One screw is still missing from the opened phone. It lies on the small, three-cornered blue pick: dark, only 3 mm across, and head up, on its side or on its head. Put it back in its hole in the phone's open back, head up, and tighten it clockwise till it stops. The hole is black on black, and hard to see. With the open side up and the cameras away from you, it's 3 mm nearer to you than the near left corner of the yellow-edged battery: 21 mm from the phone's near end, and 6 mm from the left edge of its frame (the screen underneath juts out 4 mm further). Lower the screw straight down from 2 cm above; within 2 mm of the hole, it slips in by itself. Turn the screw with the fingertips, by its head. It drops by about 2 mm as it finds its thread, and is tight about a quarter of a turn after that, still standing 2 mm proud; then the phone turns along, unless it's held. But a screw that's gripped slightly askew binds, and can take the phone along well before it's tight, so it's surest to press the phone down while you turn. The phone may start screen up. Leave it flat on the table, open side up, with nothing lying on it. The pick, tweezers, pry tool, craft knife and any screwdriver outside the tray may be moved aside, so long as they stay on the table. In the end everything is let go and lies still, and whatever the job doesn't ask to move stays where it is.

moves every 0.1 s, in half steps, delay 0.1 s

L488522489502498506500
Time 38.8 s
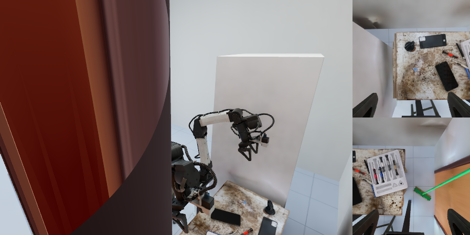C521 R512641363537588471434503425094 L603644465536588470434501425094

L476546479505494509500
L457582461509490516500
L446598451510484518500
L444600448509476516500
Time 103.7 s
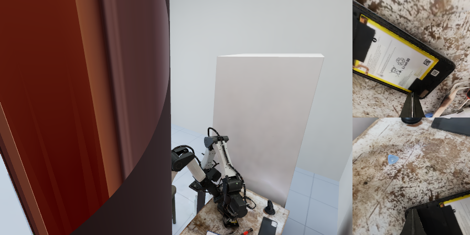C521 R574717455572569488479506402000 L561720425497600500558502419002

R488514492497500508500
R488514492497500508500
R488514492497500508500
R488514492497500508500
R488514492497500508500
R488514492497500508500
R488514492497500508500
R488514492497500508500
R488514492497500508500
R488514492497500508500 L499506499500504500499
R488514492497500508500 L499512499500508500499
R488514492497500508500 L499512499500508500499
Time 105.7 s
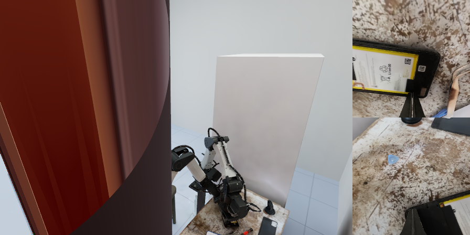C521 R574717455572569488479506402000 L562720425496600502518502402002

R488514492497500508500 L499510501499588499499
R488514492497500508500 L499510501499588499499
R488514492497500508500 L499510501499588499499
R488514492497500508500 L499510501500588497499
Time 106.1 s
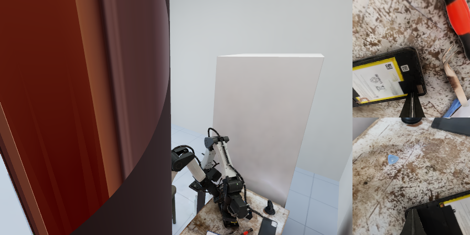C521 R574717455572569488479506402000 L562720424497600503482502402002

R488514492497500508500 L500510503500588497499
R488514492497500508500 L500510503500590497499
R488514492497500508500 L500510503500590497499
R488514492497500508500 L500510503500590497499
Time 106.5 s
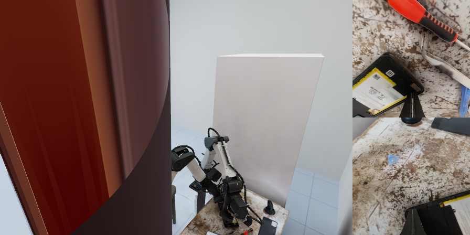C521 R574717455572569488479506402000 L562720424498600503440501420002

R488514492497500508500 L500510503500588497499
R488514492497500508500 L500510503500588497499
R488514492497500508500 L501510504500588497499
R488514492497500508500 L501510504500590497499
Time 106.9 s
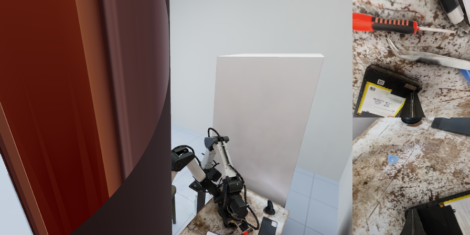C521 R574717455572569488479506402000 L562720423498600503413500452002

R488514492497500508500 L501510504500590497499
R488514492497500508500 L501510504502590496499
R488514492497500508500 L501510504502566496499
R488514492497500508500 L502510506502544496499
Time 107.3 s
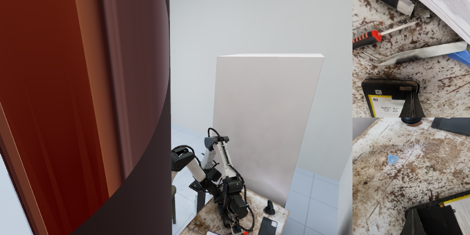C521 R574717455572569488479506402000 L562720423499600503401499488002

R488514492497500508500 L502510506502528496499
R488514492497500508500 L502510506502520496499
R488514492497500508500 L502510506502514496499
R488514492497500508500 L502510506502512496499
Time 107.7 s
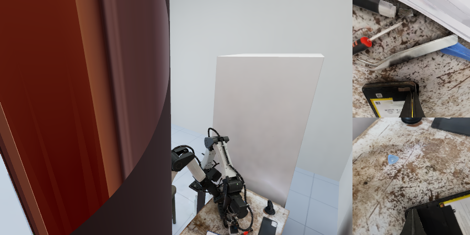C521 R574717455572569488479506402000 L562720423499600502400499500002

R488514492497500508500 L502510506502508496499
R488514492497500508500 L502510506502506496499
R488514492497500508500 L502510506
R488514492497500508500 L502508506
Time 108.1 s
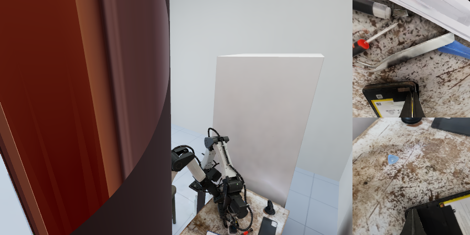C521 R574717455572569488479506402000 L562720423499600502400499504002

R488514492497500508500 L502508506
R486514494497500508500 L502508506
R488514492497500508500 L504508504
R488514492497500508500 L504508504502546496499
R488514492497500508500 L504508504502592496499
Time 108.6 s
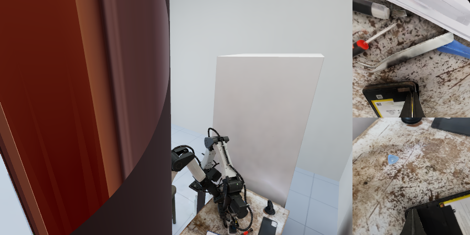C521 R574717455572569488479506402000 L562720423499600502400499506002

R488514492497500508500 L502508506502632496499
R488514492497500508500 L502508506502652496499
R488514492497500508500 L505508506500662494499
R488514492497500508500 L505508506500666494498
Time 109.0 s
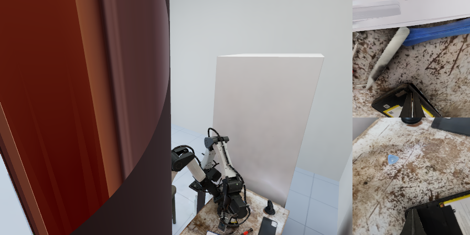C521 R574717455572569488479506402000 L562720422500600501414500552002

R488514492497500508500 L507508505500668494498
R488514492497500508500 L507508505500670494498
R488514492495500510500 L508508503500626494498
R486516494495500510500 L508508503500578494498
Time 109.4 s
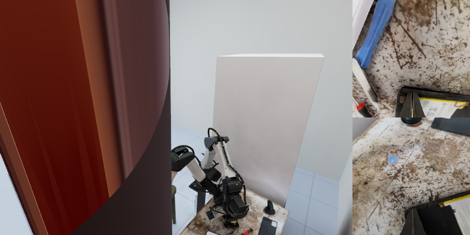C521 R574717454572569488479506402000 L560721422500600499485501599002

R486516494497500508500 L507506502499540496498
R486516494497500508500 L508506501499520496499
R486514494497500508500 L508506501499510496499
R488516492497500508500 L508506501499504496499
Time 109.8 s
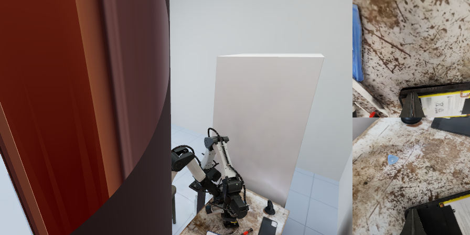C521 R574717454572569488479506402000 L560721422500600499510501599002

R488516492497500508500 L508506501
R486516494497500508500 L508506501
R486516494497500508500 L508506501
R488516492497500508500 L508506501
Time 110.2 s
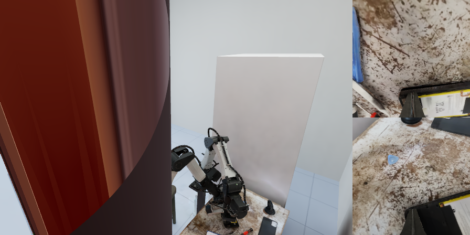C521 R574717454572569488479506402000 L560721422500600499512501599002

R486516494497500508500 L508506501
R486516494497500508500 L508506501
R486514494497500508500 L508506501
R486516494497500508500 L508504501499498496514
R486516494497500508500 L508504501499498496511
R490510495497500508500 L507502502499496496507
R496504498497500508500 L507502507503492497500
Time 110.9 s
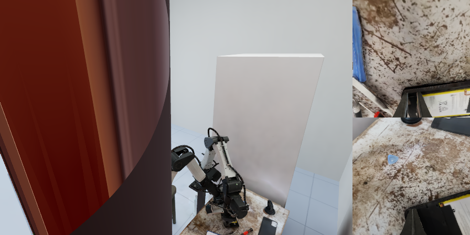C521 R574717454571569488479506402000 L560720421500600497515502599012

R499500499495500507500 L507502507503492497500
R501498501495500507500 L507500507503490497500
R501488501 L507490507503490497500
R501478501 L507478507503490497500
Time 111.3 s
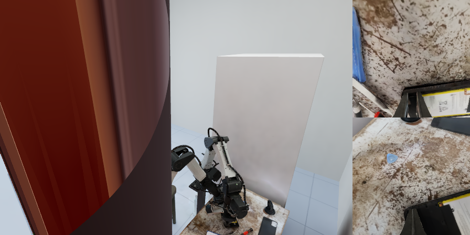C521 R574717454570571487479504402000 L560720422501600498515502599012

R503466503 L507460507503490497506
R504456504 L504440507503490497506
R526448514 L501422501500490500507
R552438526505500490500 L500406494496490501500
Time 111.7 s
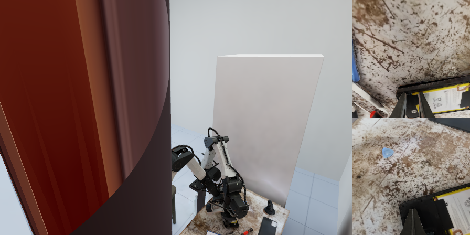C521 R572717453565575485479499402000 L561719423502600501516498599018

R573430534506500486500 L499406496493490501505
R592424544510500481500 L497410500493490501500
R588424545511500474500 L496424501493490501500
R578424543513500470500 L496438498493490501500
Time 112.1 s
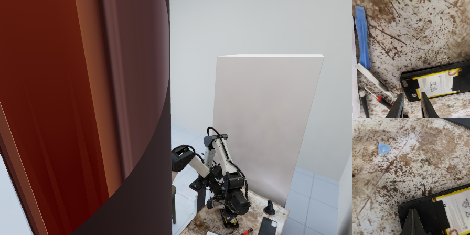C521 R573717453557580483479494402000 L561713423503600502516497599023

R567426537513500467500 L496448498491490502500
R570426537513500464500 L496450496490490501500
R573424540515500463500 L496450493490490501500
R573424540515500463500 L496450493490490501500
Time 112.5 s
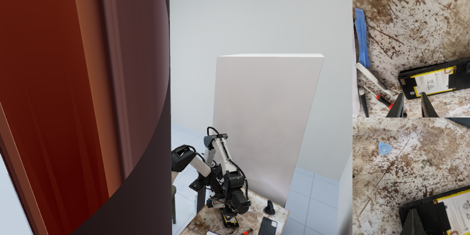C521 R574717453556581482480492402000 L561711424503600504516496599023

R570428537515502463500 L498456491490490501500
R559440530513502467500 L498472494493490501500
R547452523510502472500 L497492500497492503500
R536462516508502476500 L497502500
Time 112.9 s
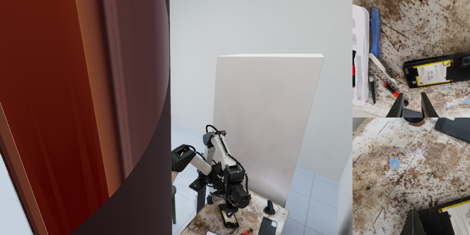C521 R578712455561578485480497402000 L562705422504600499513500599023

R530468513508502479500 L497504500
R525474510507502483500 L496504498
R518480508505500488500 L496504498
R511486506505500493500 L496504498
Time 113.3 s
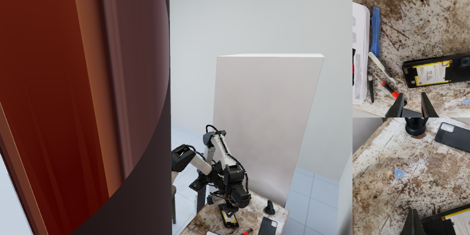C521 R582709456566574486478500402000 L562705423504600499511500599023

R504490504 L496504498
R500494503 L497504500
R499496501
R499496501
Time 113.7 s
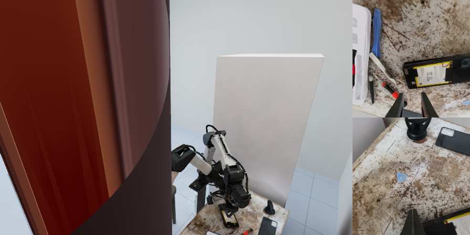C521 R583708457568572486478502402000 L561705422503600499511501599023

R499496501
R499496501
hold
R499496501
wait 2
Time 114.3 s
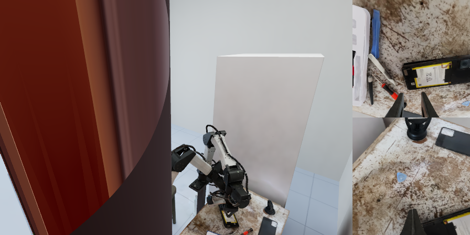C521 R583708457568572486478502402000 L561705423502600499511500599023

L502500496
L502500496
hold
hold
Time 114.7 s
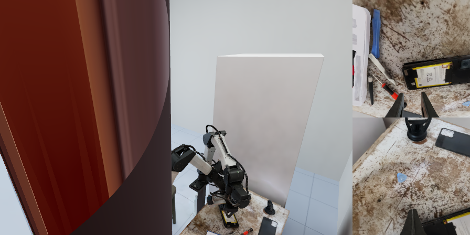C521 R583708457568572487478502402000 L561705423502600499511501599023

hold
hold
hold
hold
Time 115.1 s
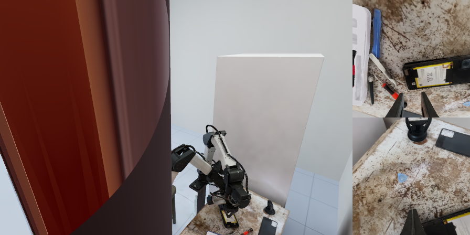C521 R583708457568572487479503402000 L561705423503600499511501599023

hold
hold
hold
hold
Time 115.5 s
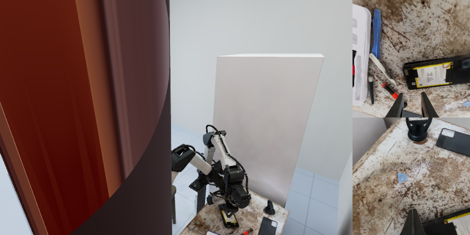C521 R583708457568572487479503402000 L561705423503600499511501599023

hold
hold
hold
hold
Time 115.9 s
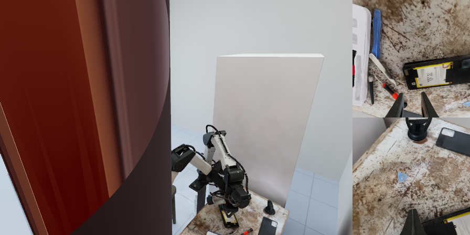C521 R583708457568573487479502402000 L561705423503600499511501599023

done
